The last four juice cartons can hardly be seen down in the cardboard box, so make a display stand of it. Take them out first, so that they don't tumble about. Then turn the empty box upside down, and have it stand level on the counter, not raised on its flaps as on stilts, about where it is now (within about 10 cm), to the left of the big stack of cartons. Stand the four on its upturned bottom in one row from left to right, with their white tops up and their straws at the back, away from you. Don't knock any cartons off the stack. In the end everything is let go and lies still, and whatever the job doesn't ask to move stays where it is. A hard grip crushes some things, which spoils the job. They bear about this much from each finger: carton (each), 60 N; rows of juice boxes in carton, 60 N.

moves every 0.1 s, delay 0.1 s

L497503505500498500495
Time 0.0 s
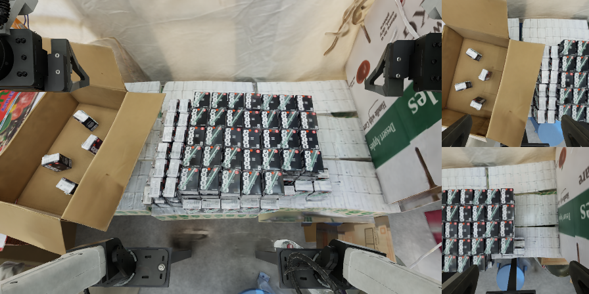C565 R570564309500589546600500499094 L433563310500588547600499501094

L494506511500496500495
L488513523501491500486
L483519533501487500488
L482520535501487500494
L480519539503485501486
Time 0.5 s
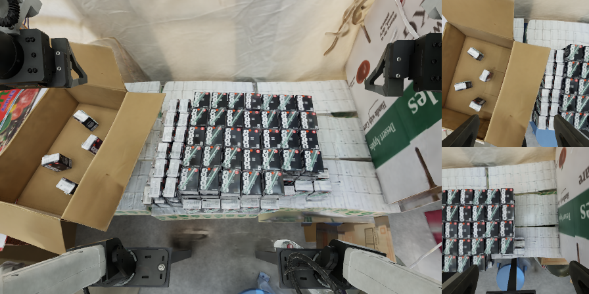C565 R570564309500589546600500499094 L429568316496589545600499509078

L479517540504484501486
L478517541504484501493
L476519542504483501486
L476519543504483502486
L476517542504483502493
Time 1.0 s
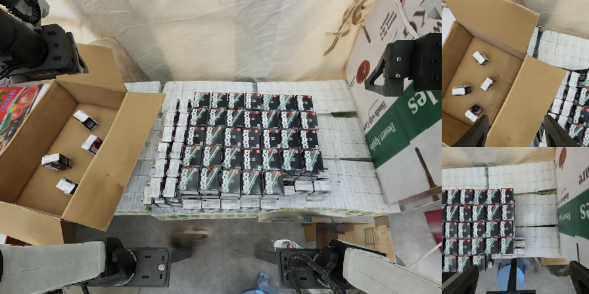C565 R570564309500589546600500499094 L423577330489589544596499526052

L476517542504483502488
L476514543505483502488
L476509544507483502493
L478509544508484503493
L479510542507486503494
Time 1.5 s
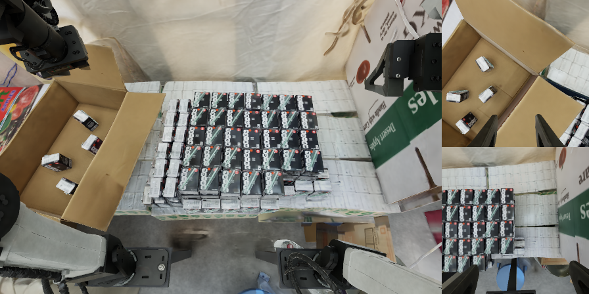C565 R570564309500589546600500499094 L415587344480589540590500544037

L482511539506488503500
L484507533506490502500
L487504528505492502500
L489502524505494502500
L491501522505495502500
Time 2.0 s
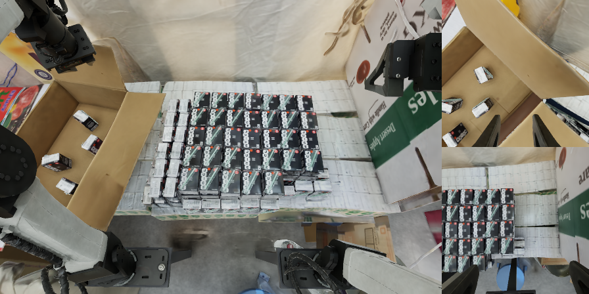C565 R570564309500589546600500499094 L411593353475589539585500553034

L492503519504495502500
L493502517503496502500
L493501517504496502500
L494500516504497502500
L494501516503497502500
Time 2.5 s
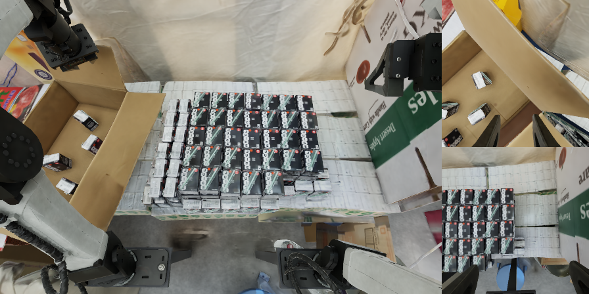C565 R570564309500589546600500499094 L409596357474588539583500556034

L494501516503497502500
L495500514503498502500
L496498511503498502500
L497496510503499502500
L497496509503499502500
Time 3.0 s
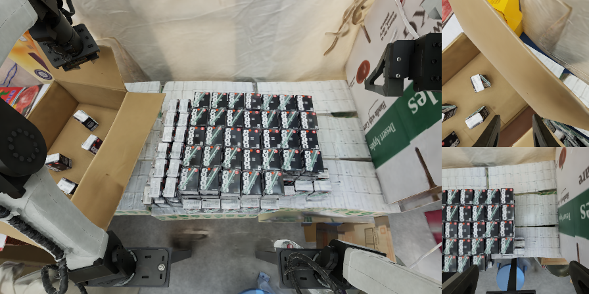C565 R570564309500589546600500499094 L409597358473588539582500557034

L497496509503499501500
L497497509502499501500
L498497508
L498499505
hold
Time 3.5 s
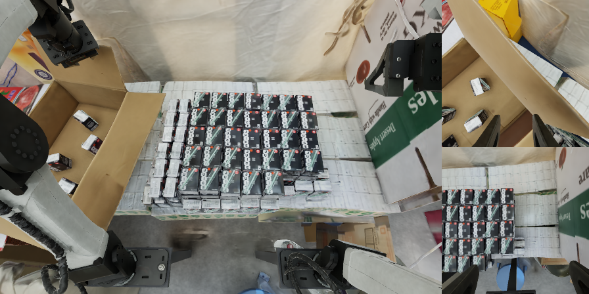C565 R570564309500589546600500499094 L408596361472587541582500557034

hold
hold
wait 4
L495502498500503500500
L490503497500506500500
L476506494500512500500
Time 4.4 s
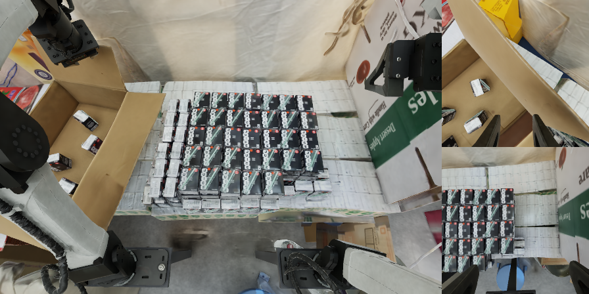C565 R570564309500589546600500499094 L407596361471586541582500557034

L465510490500518500500
L468510489500517499500
L470508490501521499500
L473504494502525499500
L480505495502524499500
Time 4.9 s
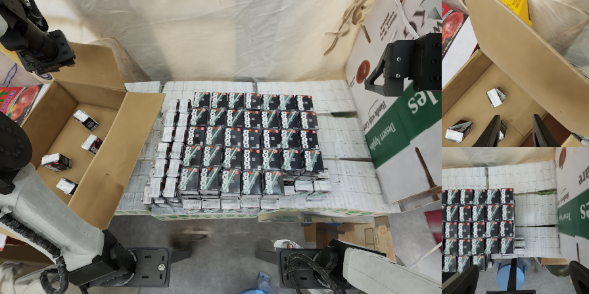C565 R570564309500589546600500499094 L392599358477586545590501543034

L475509493501525499505
L471513493501526498505
L476514496501525498500
L474513495502525498500
L476512495502526498500
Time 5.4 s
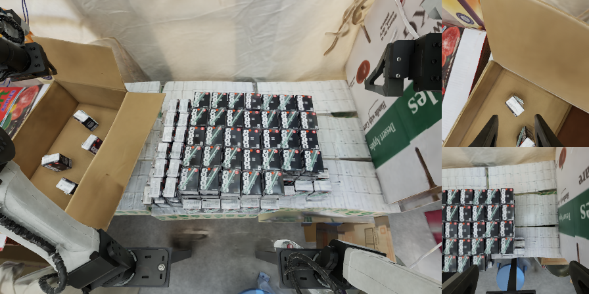C565 R570564309500589546600500499094 L379603355486587548597502525038

L479511495502525497500
L479519492501525496500
L482525489500524495500
L486526489500523495500
L492522490500520495500
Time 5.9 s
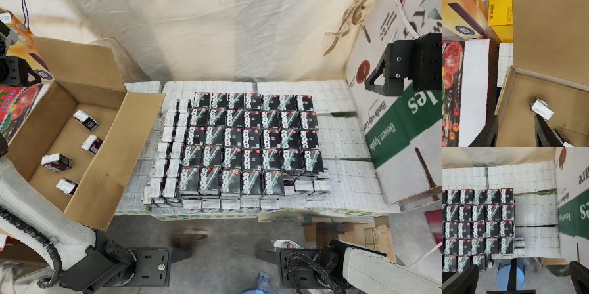C565 R570564309500589546600500499094 L363610354497586551600504500038

L498518491500517494500
L501514494501515494500
L502513494501513494500
L503513492500510494500
L504512491500509493500
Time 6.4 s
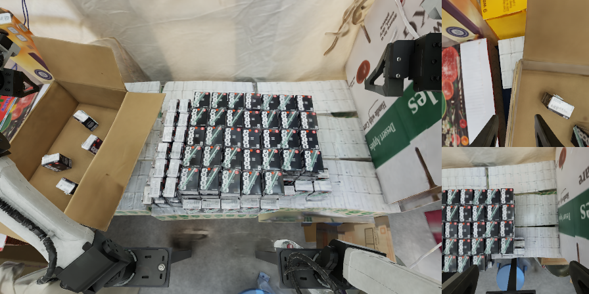C565 R570564309500589546600500499094 L359616353503586551599504487038

L504510492500508493500
L504508493501507493500
L504509492500507493500
L505510491500506493500
L505508492500505493500
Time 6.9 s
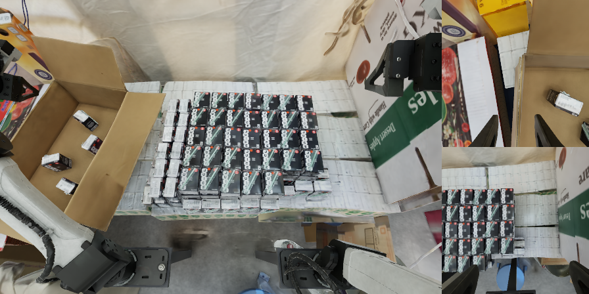C565 R570564309500589546600500499094 L356619353505586550598505482038

L508507492500504493500
L509504493501504493500
L509503494501504493500
L509503494501503493500
L509503494501503493500
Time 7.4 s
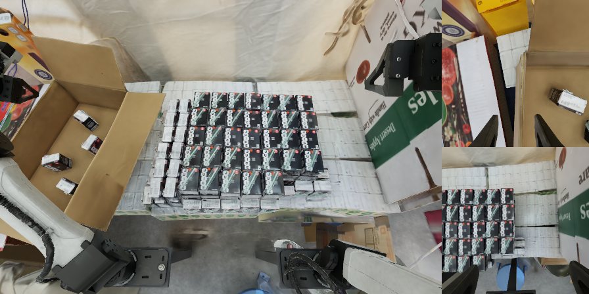C565 R570564309500589546600500499094 L356620352507586550598504480038

L508503494500502493500
L507504495500502495500
L506504497499501496500
L504503499
L502503499
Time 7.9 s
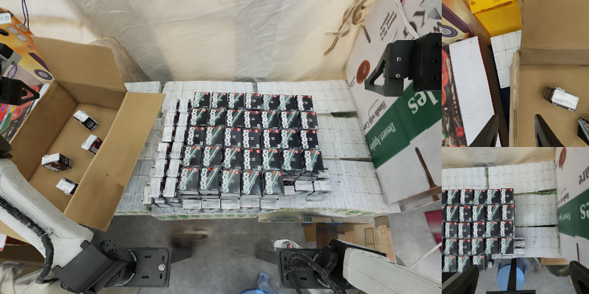C565 R570564309500589546600500499094 L358620351512585551598499478038

hold
hold
L499497502
L498497502
L498497502
L499497501
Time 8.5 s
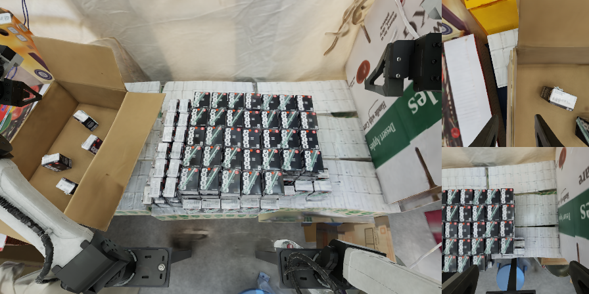C565 R570564309500589546600500499094 L358621351513585551597498478038

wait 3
L500509500
L500516500
L500522499
L499517501
L496512503
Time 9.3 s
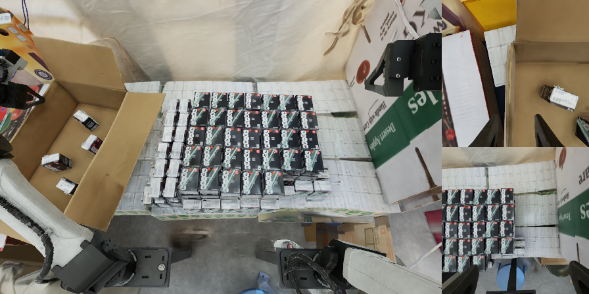C565 R570564309500589546600500499094 L359625350515586549597496478038

L495510504502500503500
L497514503
L497515501
L497513502
L496512503
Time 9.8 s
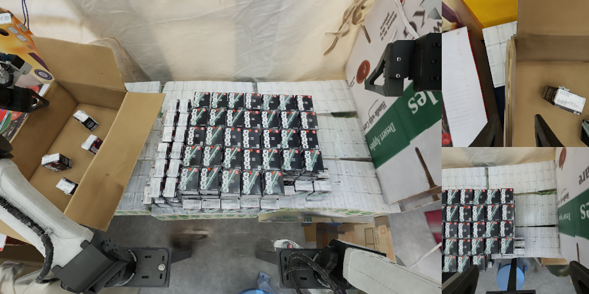C565 R570564309500589546600500499094 L359628350514586549597497478038

L497512502
L497510502
L498509501
L498507501
L498508501
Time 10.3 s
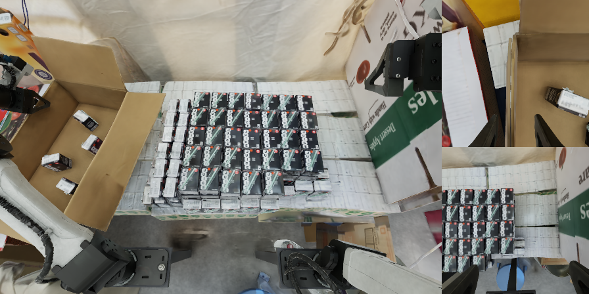C565 R570564309500589546600500499094 L358629350513586550597498478038

L498508500
L499507500
L499504500
L499502500
hold
